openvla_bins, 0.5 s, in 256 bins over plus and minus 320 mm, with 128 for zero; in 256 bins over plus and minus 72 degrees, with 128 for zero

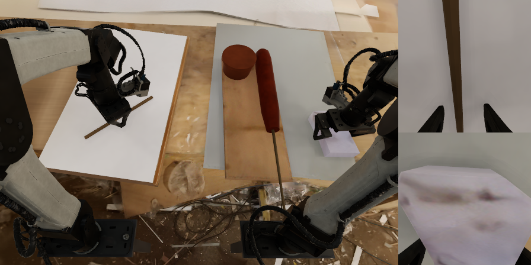R 384 8 658, -6 51 86, 99 -7 11, 94. L -228 -41 635, -3 52 86, 64 66 -38, 46. Camera 597, 2 -48 -88

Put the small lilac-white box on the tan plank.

128 128 128 128 128 128 255 128 128 128 128 128 128 123
